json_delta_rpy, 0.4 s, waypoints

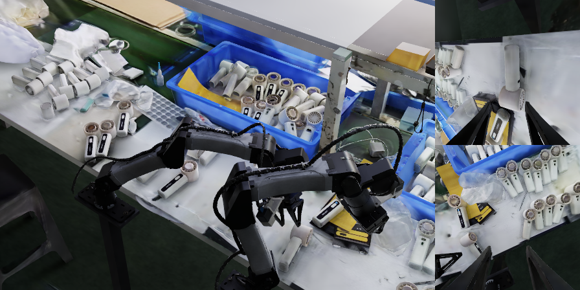R 220 -477 254, 45 -20 -87, -41 -91 0, 57. L 223 -250 98, -13 -49 -86, -6 87 -48, 54. Camera -778 -762 1313, 61 47 -64, 61 -79 0

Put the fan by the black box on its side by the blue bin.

{"right": {"position": {"x": 0.0, "y": 0.1, "z": 0.0}, "grip": 0.62}, "left": {"position": {"x": -9.2, "y": -29.3, "z": -71.0}, "rotation": {"roll": 0.2, "pitch": -0.2, "yaw": 2.1}, "grip": 0.59}}
